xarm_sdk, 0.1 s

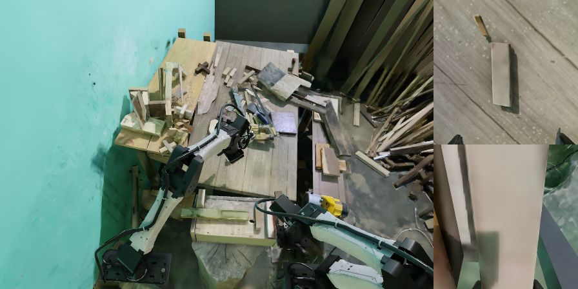R 112 -191 158, -2 1 -100, 5 -100 -1, 30. L 487 4 117, 28 -10 -96, -79 -59 -17, 62. Camera -125 42 1076, 56 3 -83, 7 -100 1
right.set_servo_cartesian([111.7, -191.2, 158.4, -179.3, 0.9, 2.9])
right.set_gripper_position(281)
left.set_servo_cartesian([487.5, 4.4, 117.3, -170.1, -14.1, -55.4])
left.set_gripper_position(575)

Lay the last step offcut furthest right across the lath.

right.set_servo_cartesian([114.5, -193.0, 159.4, -179.7, -0.1, 2.7])
right.set_gripper_position(130)
left.set_servo_cartesian([490.9, 8.3, 115.3, -169.6, -13.7, -55.5])
left.set_gripper_position(586)
